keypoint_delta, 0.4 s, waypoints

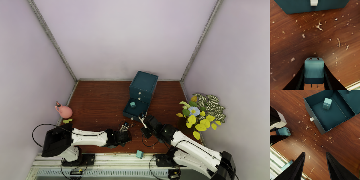R 82 766 294, -29 83 47, 80 -6 60, 51. L -81 865 262, 17 88 44, 90 4 -43, 40. Camera 898, 1 77 63, 100 -1 0

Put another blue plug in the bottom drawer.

R542518446498507459478517469 L527431574504496482588500462
